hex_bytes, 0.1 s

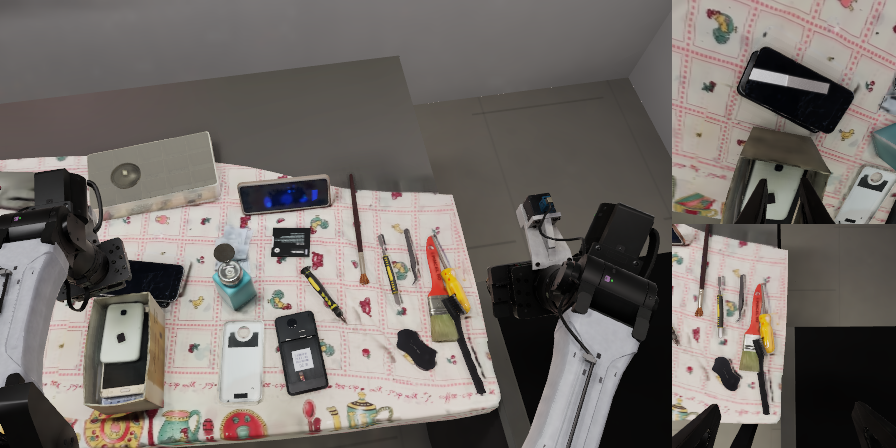R 261 734 308, -8 88 47, 99 0 16, 94. L -350 824 341, -4 99 16, 94 -2 34, 25. Camera 958, 0 88 47, 100 0 0

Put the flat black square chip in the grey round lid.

80080080080080080000478F7E27F980B7BC7E9BD4
